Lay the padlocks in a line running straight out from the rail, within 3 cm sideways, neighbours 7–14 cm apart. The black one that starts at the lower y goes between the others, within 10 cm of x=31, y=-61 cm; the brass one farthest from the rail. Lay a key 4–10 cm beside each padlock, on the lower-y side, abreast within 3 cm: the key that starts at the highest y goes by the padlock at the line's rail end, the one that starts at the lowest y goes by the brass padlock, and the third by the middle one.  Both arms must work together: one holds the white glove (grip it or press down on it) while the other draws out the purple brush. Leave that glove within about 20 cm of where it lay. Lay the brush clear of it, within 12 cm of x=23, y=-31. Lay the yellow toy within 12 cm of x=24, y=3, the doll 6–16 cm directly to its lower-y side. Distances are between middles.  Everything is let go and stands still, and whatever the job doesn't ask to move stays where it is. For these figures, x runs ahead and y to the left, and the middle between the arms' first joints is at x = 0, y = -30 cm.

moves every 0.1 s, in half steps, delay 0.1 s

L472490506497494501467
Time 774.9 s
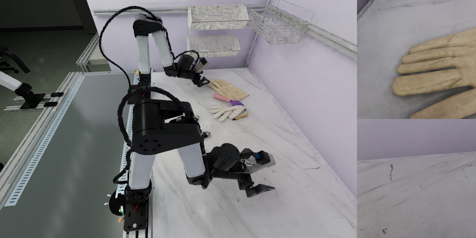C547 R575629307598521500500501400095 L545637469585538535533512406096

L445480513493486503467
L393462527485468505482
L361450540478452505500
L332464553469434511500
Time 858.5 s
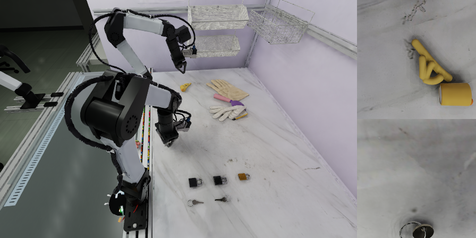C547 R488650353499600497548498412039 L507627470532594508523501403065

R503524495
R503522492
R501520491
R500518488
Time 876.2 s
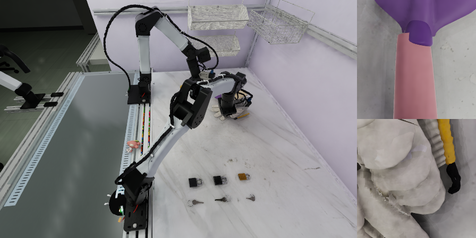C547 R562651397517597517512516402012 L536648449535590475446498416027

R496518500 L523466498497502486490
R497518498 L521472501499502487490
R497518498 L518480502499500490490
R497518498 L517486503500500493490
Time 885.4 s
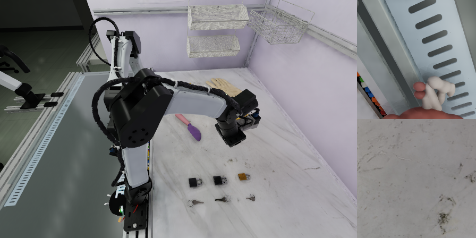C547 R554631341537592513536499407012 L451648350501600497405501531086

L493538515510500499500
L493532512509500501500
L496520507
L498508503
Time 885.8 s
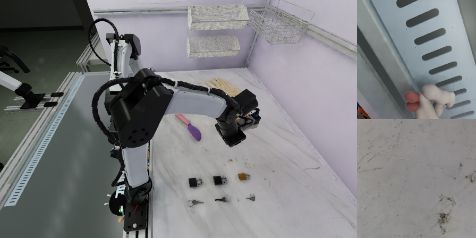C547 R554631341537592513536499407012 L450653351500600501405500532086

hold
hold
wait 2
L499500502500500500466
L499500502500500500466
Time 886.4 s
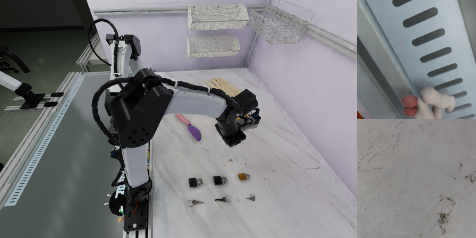C547 R554631341537592513536499407012 L450653351500600501405500532079

L499500502500500500482
L499500502500500500491
L499500502500500500491
L499500502500500500491
L499478502
L499456502
L510428514
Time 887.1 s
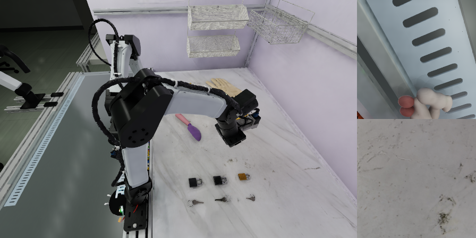C547 R554631341537592513536499407012 L450653351500600502405500532062

L519402522
L527404524
L532416525493500500490
L529444518
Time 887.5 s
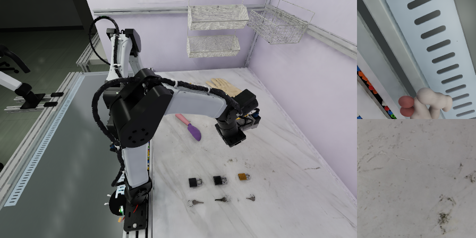C547 R554631341537592513536499407012 L451645355500600503405499532062

L520468513
L511480509
L508482505
L507482504
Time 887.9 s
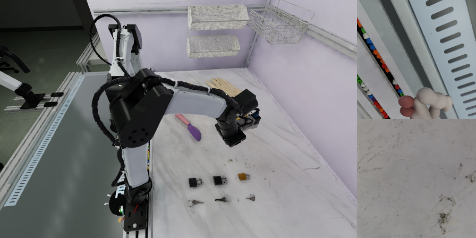C547 R554631341537592513536499407012 L453642357500600503405499531062

L508482503
L504484500
L503490499
hold
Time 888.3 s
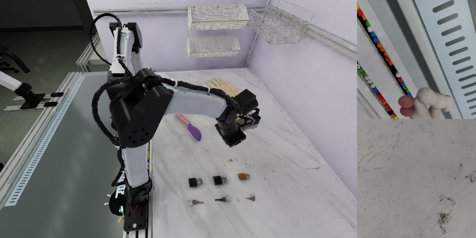C547 R554631341537592513536499407012 L454640358500600502405500532062

hold
hold
L515500517498496499490
L532498539498492499490
L560498578498480499490
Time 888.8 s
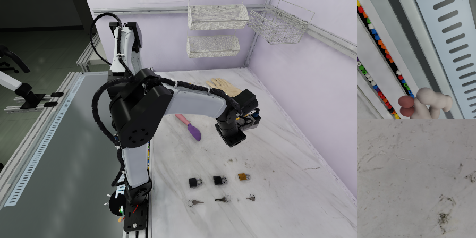C547 R554631341537592513536499407012 L455640359500600503405499531062

L579494599497470501490
L589494610496462500490
L591496611496456500490
L589500610496454500490
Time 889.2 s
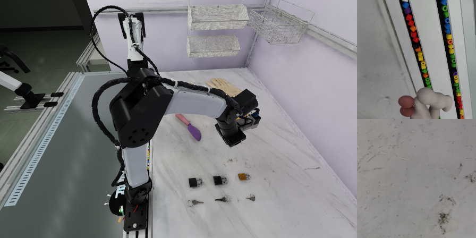C547 R554631341537592513536499407012 L468638378500600503401499513062

L588502612498450499490
L590504613498448499490
L589502615498448499490
L589504617500448500490
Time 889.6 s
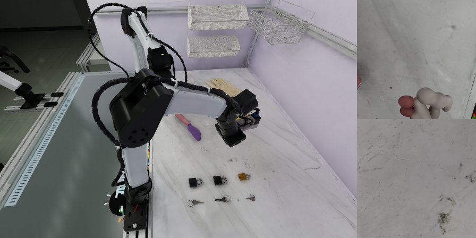C547 R554631341537592513536499407012 L484637398500600502402500481062

L586504618499452502490
L585506620501456503490
L583508620500460504490
L580526614500466504490
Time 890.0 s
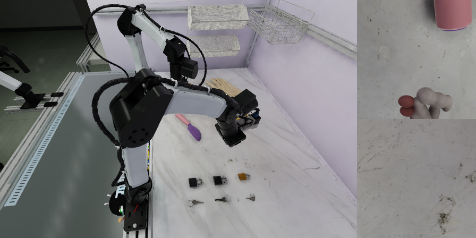C547 R554631341537592513536499407012 L500636420501600501414501450062

L582542606500472504490
L570572570499484502490
L560592540498492496490
L541584509497500493490
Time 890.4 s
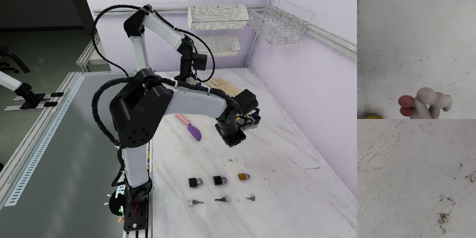C547 R554631341537592513536499407012 L510643438497600502426499433062

L523572498
L519544496
L518526495
L512520496
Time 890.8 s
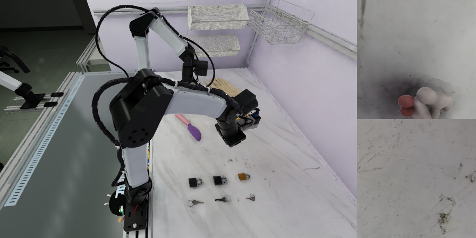C547 R554631341537592513536499407012 L513651439499600502425500434062

L504520498
L501520498
L498520499
L497516498498500503525
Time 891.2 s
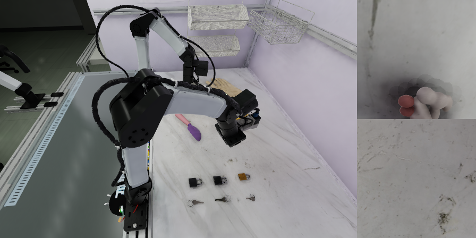C547 R554631341537592513536499407012 L514652438500600501425501434062

L498510499499500502525
L501504498499500502517
hold
hold
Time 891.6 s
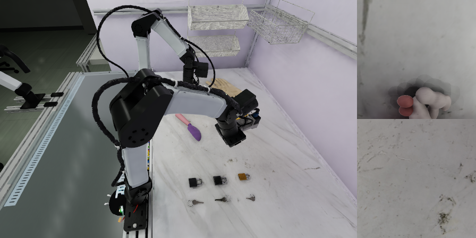C547 R554631341537592513536499407012 L513654438499600501425500434086

hold
hold
hold
hold
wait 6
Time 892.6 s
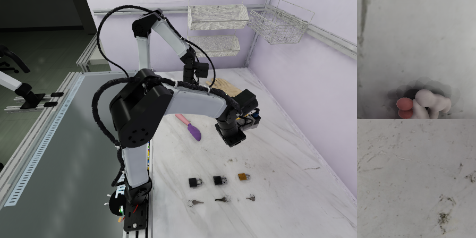C547 R554631341537592513536499407012 L514654438498600501425499434086

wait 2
L500474500
L500450500
L500412500
L497382501
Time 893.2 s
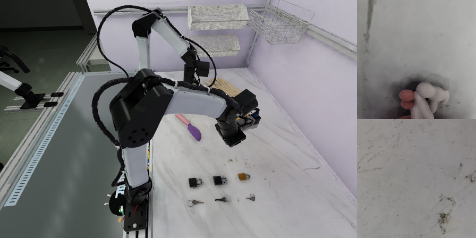C547 R554631341537592513536499407012 L514651438497600501425499434086

L492392502
L483420504
L473462505502500508500
L473486505502500508500
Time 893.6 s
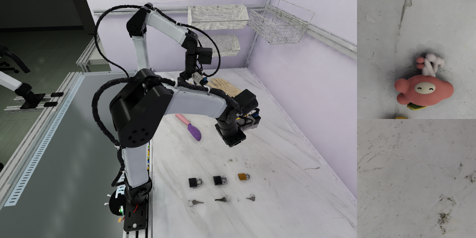C547 R554631341537592513536499407012 L516635438501600500425501434086

L485490502
L493492500
L497492501
L498492499
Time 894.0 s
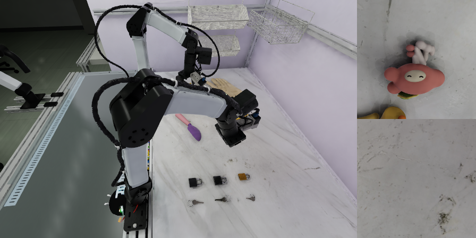C547 R554631341537592513536499407012 L514635438497600501425498434086

L500492500
L500494500
hold
hold
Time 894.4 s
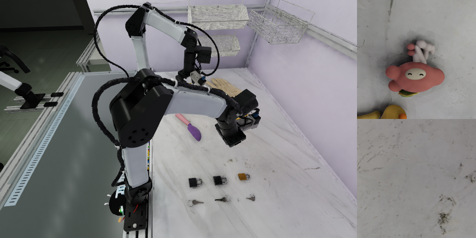C547 R554631341537592513536499407012 L514634438498600501425499434086

hold
hold
hold
hold
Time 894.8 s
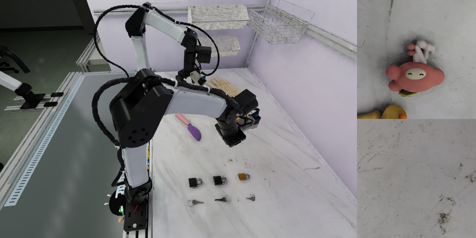C547 R554631341537592513536499407012 L514634438498600501425499434086

hold
hold
hold
hold
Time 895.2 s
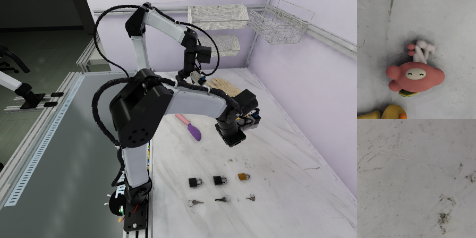C547 R554631341537592513536499407012 L514634438498600501425499434086

hold
hold
hold
hold
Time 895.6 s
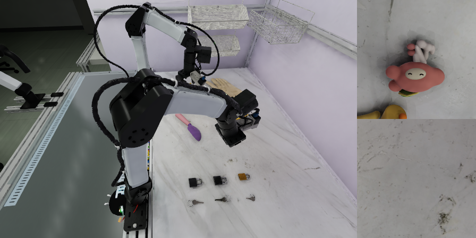C547 R554631341537592513536499407012 L514634438498600501425499434086

done
